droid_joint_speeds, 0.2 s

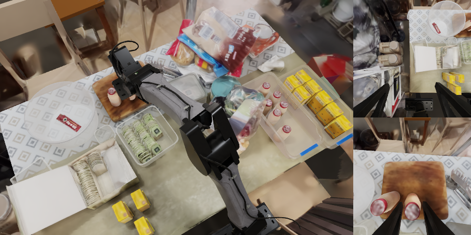R joints 11 130 111 -34 5 5, 576 -141 98, 59 4 -81, 7 -100 0, 41. L joints 13 78 100 -84 6 12, 280 291 306, 47 1 -88, 1 -100 -1, 92. Camera 76 -56 828, 38 -21 -90, -48 -88 0

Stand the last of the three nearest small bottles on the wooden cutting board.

[-0.04, -0.47, -0.06, -0.40, -0.02, -0.03, 0.56, 0.00, 0.00, 0.00, 0.00, 0.00, 0.00, 0.00]
